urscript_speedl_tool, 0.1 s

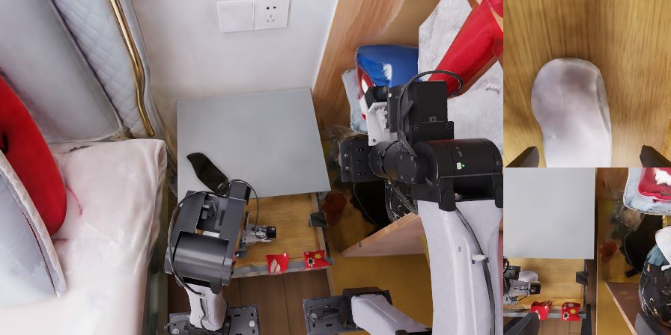R 196 534 246, -5 89 46, 99 1 11, 74. L -65 934 169, -2 100 -4, 3 -4 -100, 78. Camera 844, -2 92 39, 100 2 0

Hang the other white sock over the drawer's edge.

speedl(in_tool([0.000, 0.000, 0.000, 0.00, 0.00, 0.00]), a=5) # right
rq_move(46) # right
speedl(in_tool([0.004, -0.006, 0.038, 0.01, -0.01, 0.04]), a=5) # left
rq_move(34) # left
